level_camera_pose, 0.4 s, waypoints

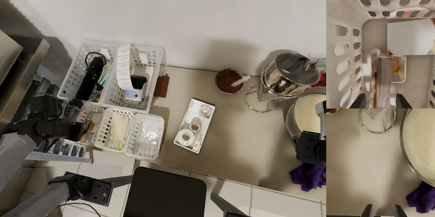R 323 467 70, 9 91 40, 98 0 -20, 26. L -396 615 154, -2 97 25, 96 8 -25, 36. Camera 671, -9 93 35, 100 10 0
R581617267509591540598500480026 L401654288498597525596508475036

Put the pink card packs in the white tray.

R581617267509591540598500480027 L400657290495596526597512477036
